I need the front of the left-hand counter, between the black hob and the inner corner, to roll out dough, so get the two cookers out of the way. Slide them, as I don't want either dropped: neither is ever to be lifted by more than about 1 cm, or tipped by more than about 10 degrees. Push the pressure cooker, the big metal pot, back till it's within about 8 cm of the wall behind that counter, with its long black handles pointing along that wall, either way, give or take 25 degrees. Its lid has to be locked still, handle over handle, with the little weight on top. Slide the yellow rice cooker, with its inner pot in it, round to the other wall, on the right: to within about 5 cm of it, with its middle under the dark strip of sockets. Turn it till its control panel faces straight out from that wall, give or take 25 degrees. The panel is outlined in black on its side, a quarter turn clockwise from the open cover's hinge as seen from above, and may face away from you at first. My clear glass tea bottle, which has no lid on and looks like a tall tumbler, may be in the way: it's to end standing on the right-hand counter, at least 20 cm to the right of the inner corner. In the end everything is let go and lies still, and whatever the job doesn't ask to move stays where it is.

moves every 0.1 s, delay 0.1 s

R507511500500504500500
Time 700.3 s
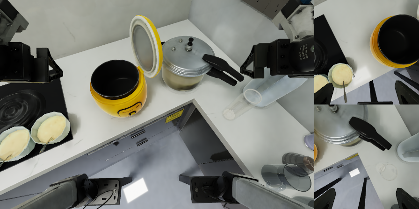C562 R563565306498587549600501502092 L425565300499588548600500503092

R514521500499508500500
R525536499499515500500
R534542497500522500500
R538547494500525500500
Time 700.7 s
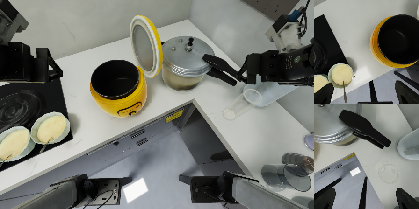C562 R569578307503589546600501491092 L425565300499588548600500503092

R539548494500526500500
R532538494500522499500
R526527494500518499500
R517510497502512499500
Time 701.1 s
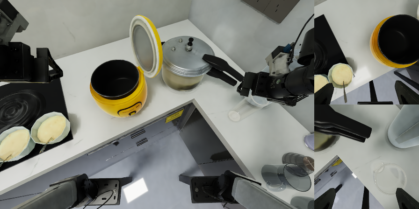C562 R578593306511590542596501472092 L425565300499588548600500503092

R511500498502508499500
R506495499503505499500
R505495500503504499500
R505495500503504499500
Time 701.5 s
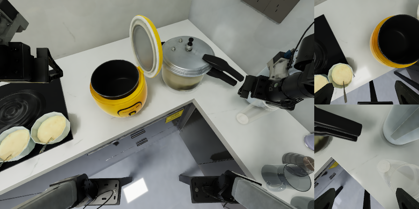C562 R581596305514590541594501466092 L425565300499588548600500503092

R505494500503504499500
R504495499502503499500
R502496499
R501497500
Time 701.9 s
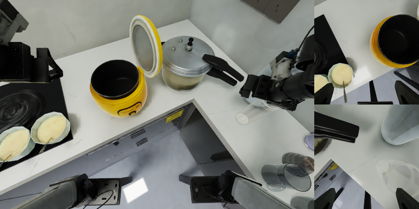C562 R582595305516589542593501464092 L425565300499588548600500503092

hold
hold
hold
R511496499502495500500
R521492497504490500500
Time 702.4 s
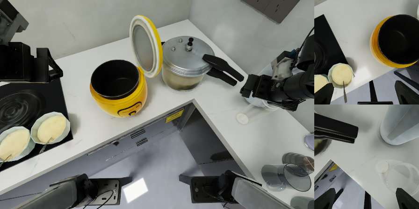C562 R583594305517589542593500462092 L425565300499588548600500503092

R529491494509479499500
R528490495514469498500
R518498495514467497500
R506508495513467497500
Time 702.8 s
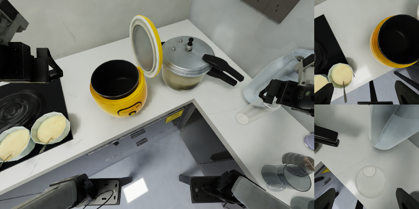C562 R597593300515585550595501470092 L425565300499588548600500503092

R494509500509474499500
R489503504506481500500
R488498507505487501500
R491499505504491501500
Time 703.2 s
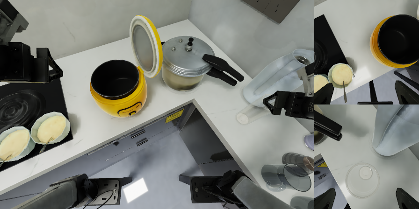C562 R599595299506581559599501489092 L425565300499588548600500503092

R493500504503494502500
R493500504502495502500
R494500503501496502500
R496501502
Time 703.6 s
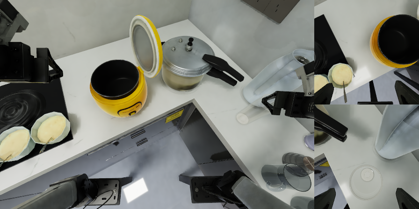C562 R597594300503579561600501494092 L425565300499588548600500503092

R498501501
R499502500
R499502500
hold
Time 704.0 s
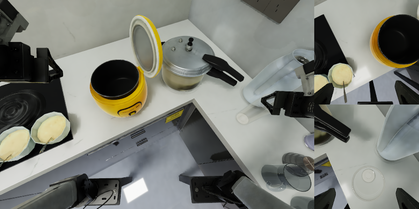C562 R597594300501579561600502495092 L425565300499588548600500503092

hold
hold
hold
hold
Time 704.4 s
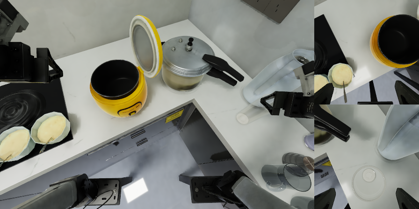C562 R597595300501580561600503495092 L425565300499588548600500503092

hold
R501509502
R501519503
R500531503
R498539503
R497536503
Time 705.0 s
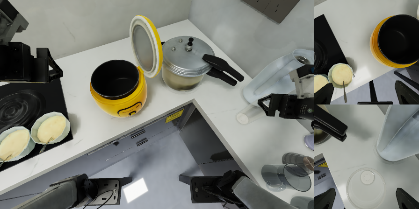C562 R598600301502578562600501496092 L425565300499588548600500503092

R497531501
R498525501
R499523501
R499516500
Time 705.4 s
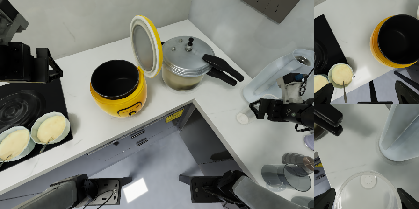C562 R597609303501579562600502496092 L425565300499588548600500503092

R499510498
R500503498499502500462
R500501498499502499462
R500501498499502499483
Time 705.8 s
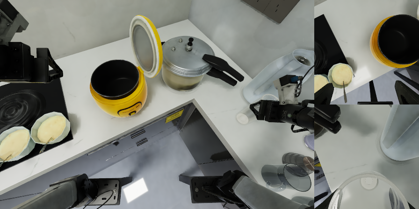C562 R597611303500579561600502496068 L425565300499588548600500503092

R500501498499502500491
R500501498499502500491
R500501498499501500490
R500501498
